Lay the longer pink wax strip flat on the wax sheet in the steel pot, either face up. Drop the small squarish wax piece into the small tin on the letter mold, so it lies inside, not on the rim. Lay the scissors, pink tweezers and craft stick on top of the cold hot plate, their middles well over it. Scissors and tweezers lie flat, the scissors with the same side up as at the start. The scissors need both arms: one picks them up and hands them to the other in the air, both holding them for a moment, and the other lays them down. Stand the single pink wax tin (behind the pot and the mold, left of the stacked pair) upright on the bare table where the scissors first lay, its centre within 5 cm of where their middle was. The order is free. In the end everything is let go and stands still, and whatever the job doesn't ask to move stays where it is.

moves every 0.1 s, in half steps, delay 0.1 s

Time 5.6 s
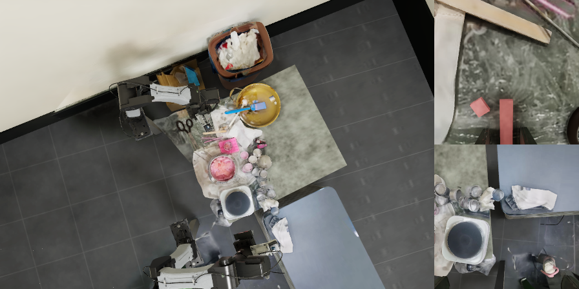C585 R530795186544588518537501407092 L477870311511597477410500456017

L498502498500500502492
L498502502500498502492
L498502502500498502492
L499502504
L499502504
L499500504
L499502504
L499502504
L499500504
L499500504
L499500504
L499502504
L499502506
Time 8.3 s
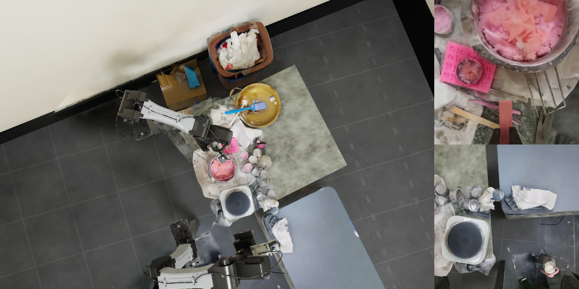C585 R530795186544588518537501407092 L491844273516596478418501443008

L569510389501464494492
L564534408501466492492
L538560458503474495492
L514572498508480501492
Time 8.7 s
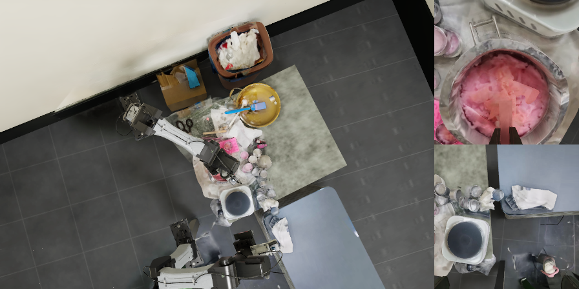C585 R530795186544588518537501407092 L499850252518596478424499435009

L503550518508486501492
L503538522510488501492
L508520517508492497492
L512510516508492497492
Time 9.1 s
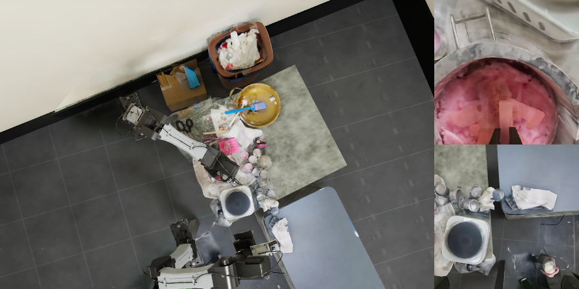C585 R530795186544588518537501407092 L499858251517596480427499432008

L508506511504498497492
L505504505502502500492
L505502505
L507502505
L507502507
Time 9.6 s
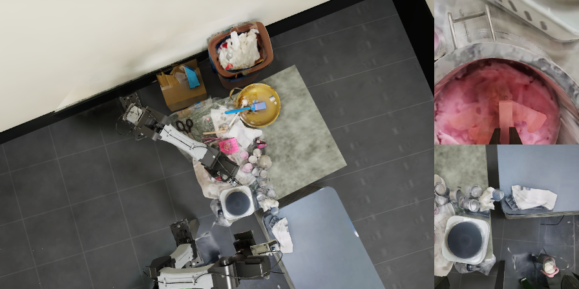C585 R530795186544588518537501407092 L499859251517596480427498432008

L507500507
L507498507
L507498507
L507498507
L507498507
L507498507
L507498507
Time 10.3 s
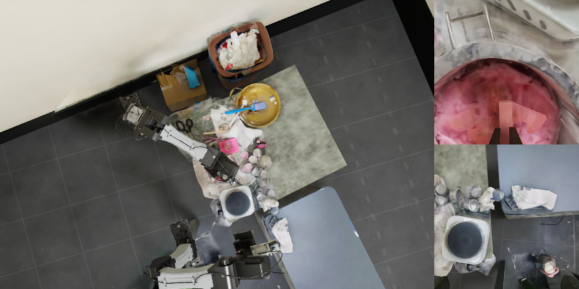C585 R530795186544588518537501407092 L499859251517596480427498432008

L507498507
L507498507
L507496505
L507496505
L507496503
L507496503
L507496503
L507496503
L507496503
L507496503
L507496503
L507496503
L507496503
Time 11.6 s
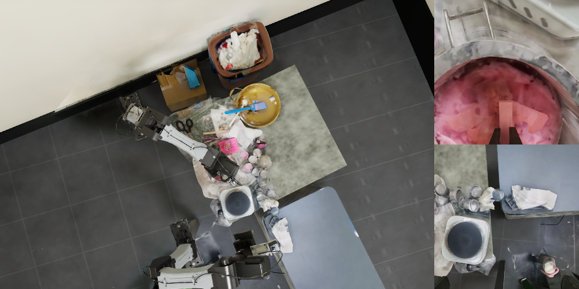C585 R530795186544588518537501407092 L499860251517597480426499433008

L506496501
L504496499
hold
hold
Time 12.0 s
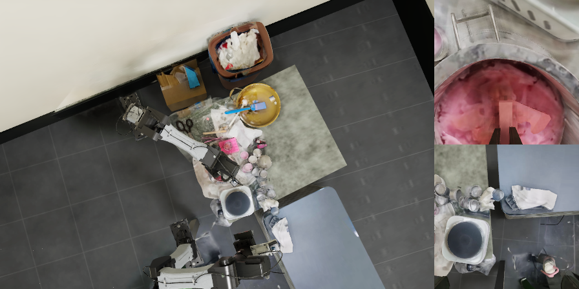C585 R530795186544588518537501407092 L500859251517596480427499432008

hold
L500500500500498500540
L500500500500498500540
L500500500500498500533
L500500500500498500509
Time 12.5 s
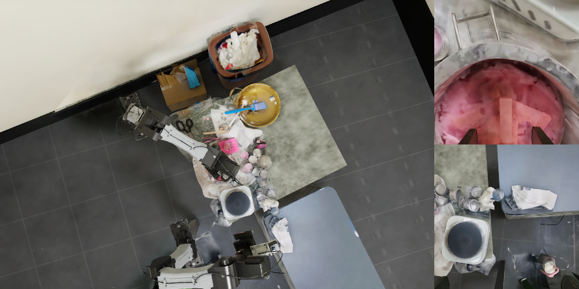C585 R530795186544588518537501407092 L500859251517597480427500432049

hold
hold
hold
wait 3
L509466495495500493500
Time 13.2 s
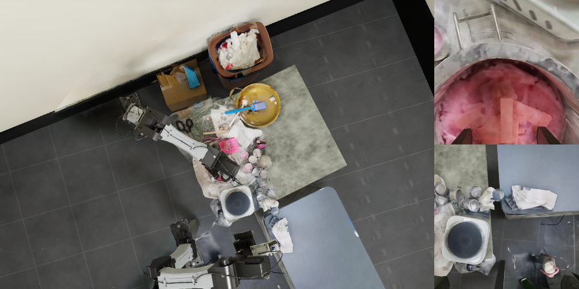C585 R530795186544588518537501407092 L500859251518597481427500432055

L517432490492500487500
L520412497490500485500
L517398508488500486500
L477410548482506484500
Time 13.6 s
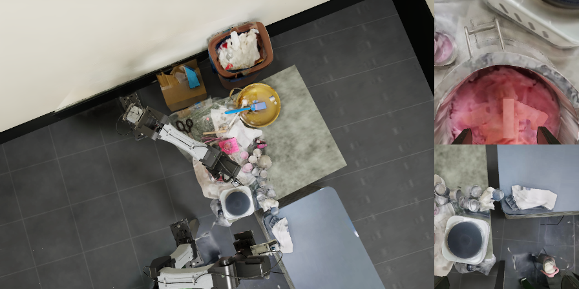C585 R530795186544588518537501407092 L501855251519596480427500431055

L439424581475514479500
L402450605471522480500
L390472607471528480500
L385488603473532482500
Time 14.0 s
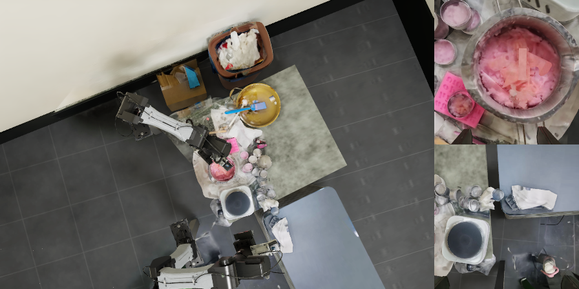C585 R530795186544588518537501407092 L493846267528591470427500431055

L385494599473534480500
L384494593472536476500
L383492589472538474500
L388494581472540474500
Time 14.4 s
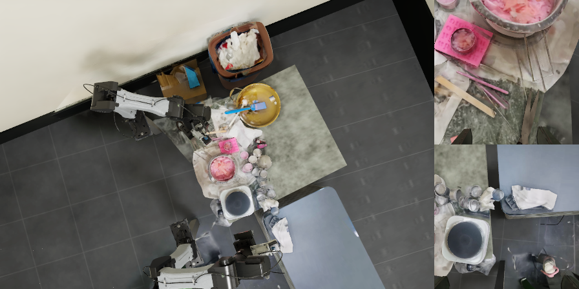C585 R530795186544588518537501407092 L475846289532585459424497435055

L399496571473540469500
L421516552473538469500
L435534538475538469500
L462546514482534472500
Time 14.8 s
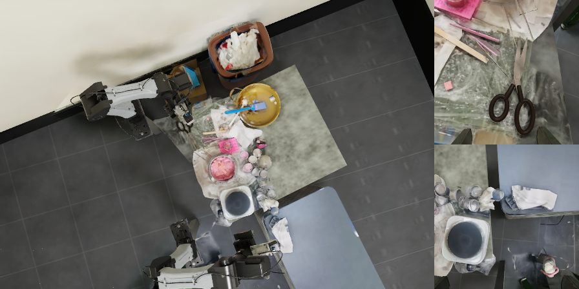C585 R530795186544588518537501407092 L459849307532578447420492441055

L481552497488528471500
L494536485492520475500
L493524483493512483500
L495508479492510489500
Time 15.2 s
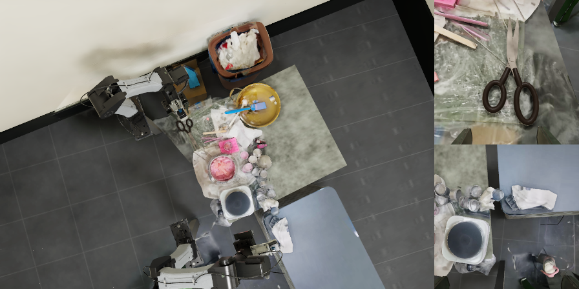C585 R530795186544588518537501407092 L456857309531574440414496450055

L495502477493510491500
L495500479493508493500
L495500480493506493500
L495500480493506493500
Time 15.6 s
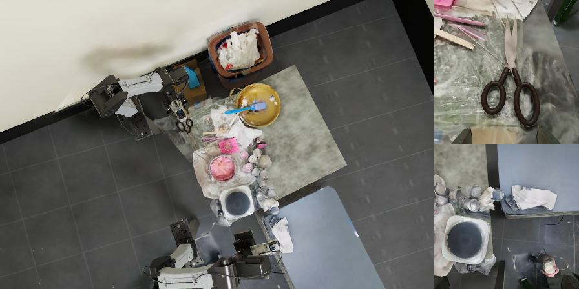C585 R530795186544588518537501407092 L456858309532573440412498452055

L495500480493506493500
L495500480493506493500
L495498480493504493500
L495500480493504493500
L496498484493504495500
L498496486495504495500
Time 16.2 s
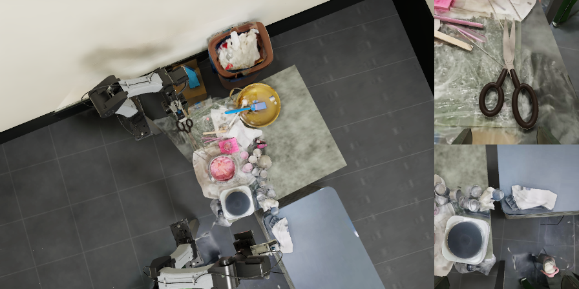C585 R530795186544588518537501407092 L455858308532572439412498452055

L498496486495504495500
L496496486495504497500
L496496488495504497500
L498496488495504497500
L498498488497504494500
L498496488495504495500
L496496488495504497500
L496498488495504497500
L498498488495502497500
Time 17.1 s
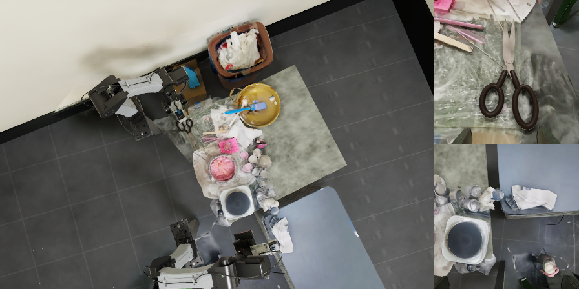C585 R530795186544588518537501407092 L455858308532572438412499453055

L498498488
L496498488
L496496488
L496498488
L498498488
L498498488
L496496488
L496498488
L498498488
L498498488
L496496488
L496496488
L498498488
L498498488
L496496488
L496498488
L498498488
L498496488
L496496488
L496496488
L498498488
L498498488
L496496488
L496496488
L498498488
L498498488
L496496488
L496496488
L498498488
L498498488
L496496488
L496498488
L498498488
L498498488
L496496488
L496496488
L498496488
L498498488
L498498488
L496496488
L496496488
L498498488
L498498488
L496496488
L496496488
L498498488
L498498488
L496496488
L496498488
L498498488
L498496488
L496496488
L496498488
L498498488
L498496488
L496498488
L496496488
L496496488
L498498488
L498498488
L496496488
L499506482494500499537
L503516477494498501537
L503532467492498503517
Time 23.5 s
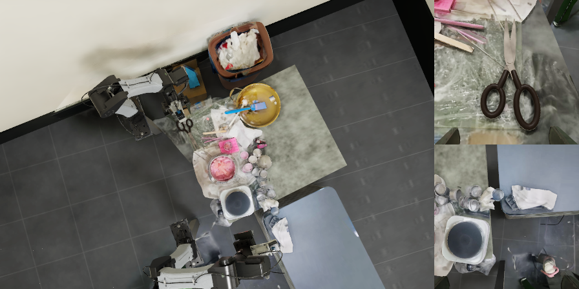C585 R530795186544588518537501407092 L456859308533572439412500453083

L503544461491498505500
L497548464493498509500
L492546469495496511500
L491532477497496508500
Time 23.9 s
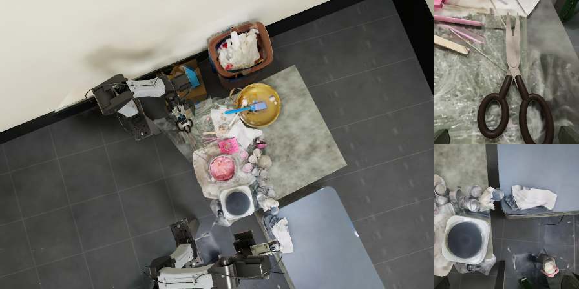C585 R530795186544588518537501407092 L458865305533572439411502454091

L489524481497496508500
L492510483494500503500
L493500481492504499500
L493498483494504499500
